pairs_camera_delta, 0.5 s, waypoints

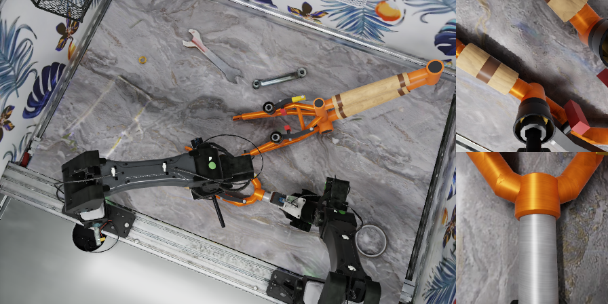R 161 147 1162, -54 -9 84, 36 -92 13, 26. L -46 92 1093, -2 26 97, 95 -29 10, 11. Camera 1181, 0 -25 -97

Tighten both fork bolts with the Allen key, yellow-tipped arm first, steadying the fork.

R: position x=+0 y=+0 z=+0 rotation rx=+0.4 ry=+0.5 rz=-0.7 grip=-7 | L: position x=-1 y=+1 z=+5 rotation rx=+0.1 ry=+2.2 rz=+9.8 grip=-11
